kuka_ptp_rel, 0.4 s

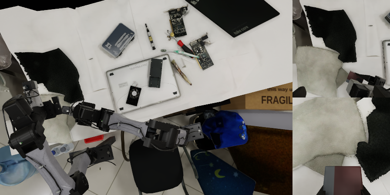R joints 62 108 73 -9 -4 -3, 223 227 420, 26 65 -71, 92 -40 -3, 39. L joints 13 76 99 -84 6 12, 274 281 633, 49 2 -87, 1 -100 -2, 92. Camera 144 -79 1554, 6 -2 -100, -23 -97 0

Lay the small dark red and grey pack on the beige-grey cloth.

R: PTP_REL {A1 3.08, A2 11.28, A3 15.08, A4 -3.19, A5 1.21, A6 0.87}
R: GRIP(28.5)
